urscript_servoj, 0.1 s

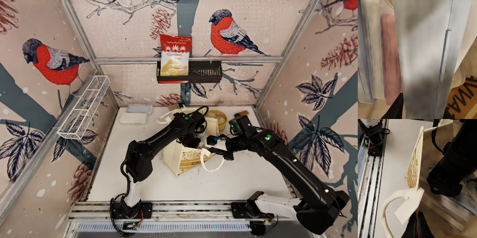R joints 33 69 77 -63 -32 -48, 190 -80 276, 11 70 -70, 99 -3 12, 4. L joints -46 114 110 -77 8 -5, 275 -5 160, 1 -19 -98, -65 -75 14, 36. Camera -124 58 887, 64 1 -77, 0 -100 -1
servoj([0.5716, 1.1963, 1.3366, -1.1060, -0.5520, -0.8464]) # right
rq_move(243) # right
servoj([-0.7966, 1.9878, 1.9154, -1.3361, 0.1322, -0.0954]) # left
rq_move(155) # left

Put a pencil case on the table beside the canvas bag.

rq_move(255) # right
servoj([-0.7869, 1.9799, 1.9268, -1.3364, 0.1144, -0.0992]) # left
rq_move(165) # left
